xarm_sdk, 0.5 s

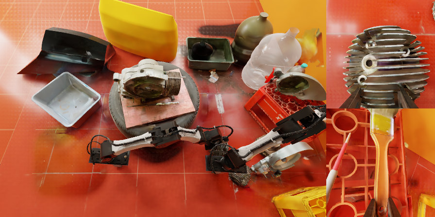R 225 -792 273, 12 -58 -81, -84 -49 23, 16. L 155 -302 60, 7 -55 -83, -99 -10 -2, 47. Camera -177 8 1176, 46 3 -89, 7 -100 0
right.set_servo_cartesian([225.0, -791.7, 272.7, 163.8, -33.0, -50.6])
right.set_gripper_position(147)
left.set_servo_cartesian([155.2, -302.3, 60.1, -179.0, -33.9, -84.9])
left.set_gripper_position(427)

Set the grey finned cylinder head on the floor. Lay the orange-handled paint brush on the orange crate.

right.set_servo_cartesian([224.5, -792.5, 272.6, 163.6, -32.7, -50.7])
right.set_gripper_position(278)
left.set_servo_cartesian([151.8, -299.0, 56.5, -179.6, -32.7, -84.4])
left.set_gripper_position(545)
